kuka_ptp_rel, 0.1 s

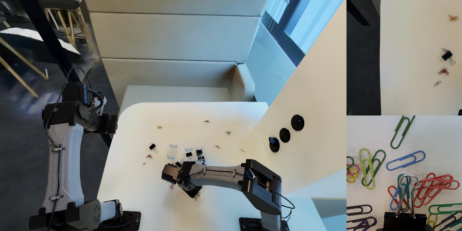R joints 70 116 76 -56 13 112, 153 -3 19, 17 -15 -97, -67 -74 0, 33. L joints 13 77 98 -84 6 10, 276 357 316, 47 0 -88, 2 -100 1, 92. Camera -87 72 846, 63 2 -78, 5 -100 1

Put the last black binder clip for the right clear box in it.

R: PTP_REL {A1 -0.32, A2 -0.46, A3 2.92, A4 -3.37, A5 0.02, A6 -0.82}
R: GRIP(28.6)
L: GRIP(92.2)
